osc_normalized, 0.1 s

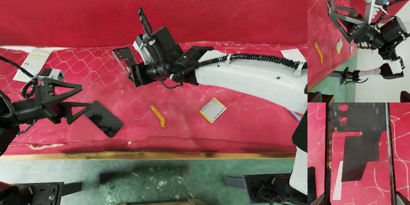R 384 44 91, 38 58 -72, 52 -78 -35, 77. L 247 187 183, 30 -94 -13, 6 -12 99, 93. Camera 63 6 554, 41 -2 -91, -3 -100 1

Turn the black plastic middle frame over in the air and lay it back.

[0.018, 0.053, -0.032, -0.136, -0.043, 0.041, -0.42, 0.031, -0.008, 0.046, -0.010, -0.056, 0.011, -0.99]
